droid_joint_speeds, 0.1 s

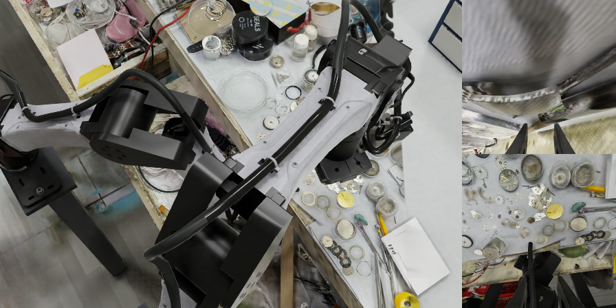R joints 16 119 106 -78 1 31, 379 -120 113, -1 0 -100, -26 -97 0, 30. L joints -51 150 84 -46 2 -3, 194 -14 -175, -25 27 -93, -74 -68 0, 25. Camera 83 -305 823, 25 36 -90, 83 -56 0

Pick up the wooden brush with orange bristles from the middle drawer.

[0.00, 0.00, 0.00, 0.00, 0.00, 0.00, 0.67, -0.01, -0.13, -0.23, 0.29, -0.10, 0.50, 0.80]
